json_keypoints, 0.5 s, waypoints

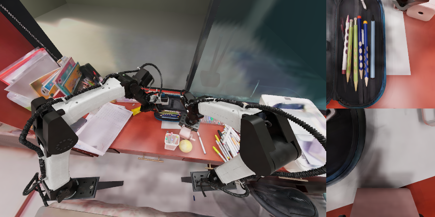R 270 -239 38, -1 0 -100, -44 -90 1, 58. L 338 -59 140, -4 -56 -83, -99 15 -5, 16. Camera 17 -62 637, 55 -6 -83, -5 -100 4
{"right": {"points": [271.1, -238.7, 157.9, 287.5, -204.3, 37.7, 253.1, -273.8, 38.1]}, "left": {"points": [343.6, 7.8, 239.3, 320.5, -56.7, 139.1, 356.0, -61.9, 140.8]}}

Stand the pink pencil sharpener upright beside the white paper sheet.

{"right": {"points": [275.2, -245.3, 213.3, 288.3, -218.7, 93.0, 260.8, -273.4, 93.6]}, "left": {"points": [344.3, 6.9, 238.0, 321.4, -57.7, 137.9, 356.7, -62.8, 139.5]}}
